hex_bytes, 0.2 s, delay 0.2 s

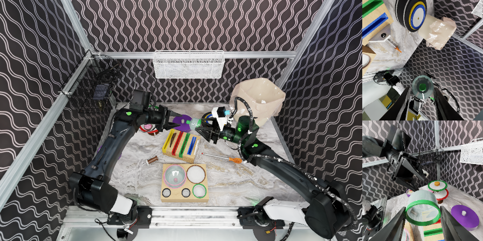R 76 545 420, -92 2 39, 39 17 91, 54. L -18 544 447, 86 45 24, 23 -76 60, 38. Camera 870, -1 77 63, 100 1 0

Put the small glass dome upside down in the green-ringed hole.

72F7937E47BC6828D7D91805801805800800800921
